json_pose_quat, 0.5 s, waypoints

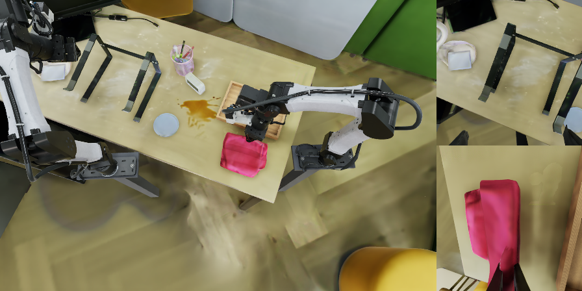R 63 -116 88, -22 26 -94, 87 -38 -31, 9. L 277 444 310, 49 0 -87, 0 -100 0, 92. Camera -241 -4 986, 30 0 -95, -4 -100 -1
{"right": {"position": [0.063, -0.116, 0.088], "rotation": [0.172, -0.830, -0.530, 0.021], "gripper": 0.009}, "left": {"position": [0.277, 0.444, 0.310], "rotation": [0.002, -0.968, -0.002, -0.252], "gripper": 0.092}}

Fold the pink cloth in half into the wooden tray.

{"right": {"position": [0.151, -0.133, 0.116], "rotation": [0.098, -0.834, -0.540, -0.058], "gripper": 0.000}}
